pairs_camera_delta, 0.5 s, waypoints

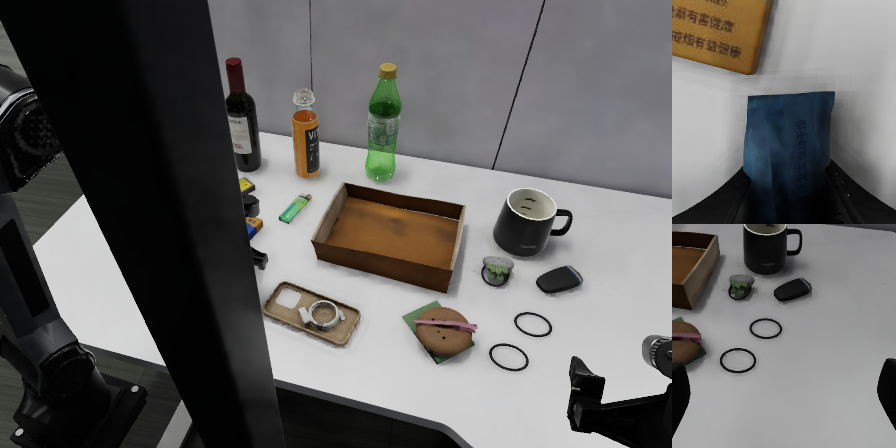R 288 148 468, 17 -23 96, 98 9 -16, 99. L -175 86 821, 3 60 80, 96 20 -19, 31. Camera 653, 0 -71 -70

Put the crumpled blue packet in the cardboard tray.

L: position x=+3 y=-33 z=-28 rotation rx=+0.9 ry=+0.6 rz=+0.2 grip=-11
